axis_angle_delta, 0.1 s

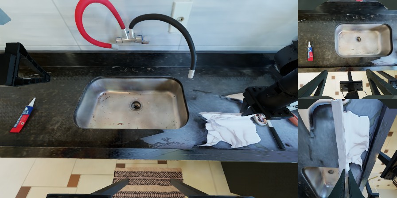R 277 -331 129, 2 -1 -100, -100 -6 -2, 9. L 270 267 307, 46 -2 -89, -1 -100 2, 92. Camera 116 1 458, 55 1 -83, 1 -100 -1

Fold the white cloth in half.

right position: -5.7 -0.1 -3.2; rotation: 0.28 0.82 0.50 2.8; gripper: 0.0
left position: 0.0 0.0 0.0
